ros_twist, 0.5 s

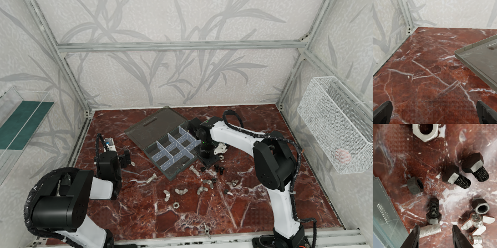R 322 -67 52, -1 0 -100, -88 -48 1, 36. L 384 342 81, 90 27 -35, 27 -96 -7, 93. Camera -120 36 816, 67 -3 -74, -5 -100 0

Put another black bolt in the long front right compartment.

right_twist: {linear: {x: 0.000, y: -0.001, z: -0.038}, angular: {x: 0.00, y: 0.01, z: -0.04}}
right_gripper: {position: 0.037}
left_twist: {linear: {x: 0.000, y: 0.000, z: 0.000}, angular: {x: 0.00, y: 0.00, z: 0.00}}
left_gripper: {position: 0.093}
